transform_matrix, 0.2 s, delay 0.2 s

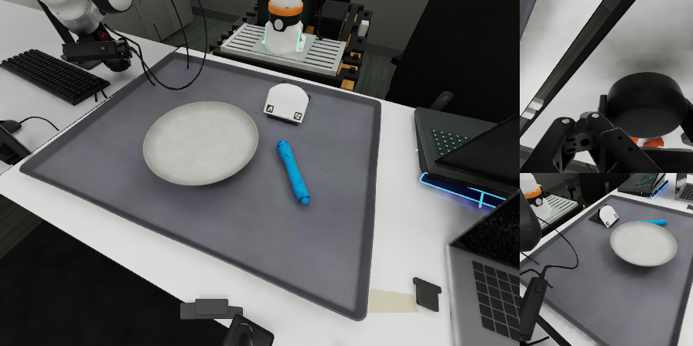R 442 -448 24, -35 -25 -90, 57 -82 1, 68. Camera 900 303 421, -51 -22 -83, -42 91 2
matrix: 0.745 0.570 -0.347 0.442 0.510 -0.822 -0.254 -0.448 -0.430 0.012 -0.903 0.024; gripper: 0.068

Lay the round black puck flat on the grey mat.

matrix: 0.530 0.806 -0.261 0.459 0.727 -0.591 -0.349 -0.386 -0.436 -0.005 -0.900 0.070; gripper: 0.028
